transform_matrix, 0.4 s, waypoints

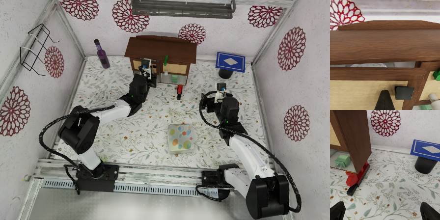R 356 -232 204, 92 19 -34, 20 -98 0, 93. L 465 75 240, 98 -16 -10, -16 -99 -1, 0. Camera -122 -21 935, 46 1 -89, 5 -100 1
right matrix: 0.333 0.198 0.922 0.356 0.069 -0.980 0.186 -0.232 0.941 0.002 -0.340 0.204; gripper: 0.093
left matrix: 0.092 -0.162 0.982 0.465 -0.027 -0.987 -0.160 0.075 0.995 -0.012 -0.095 0.240; gripper: 0.000

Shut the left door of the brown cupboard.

right matrix: 0.332 0.198 0.922 0.356 0.069 -0.980 0.186 -0.232 0.941 0.002 -0.339 0.204
left matrix: 0.092 -0.127 0.988 0.480 -0.016 -0.992 -0.126 0.074 0.996 -0.004 -0.093 0.240
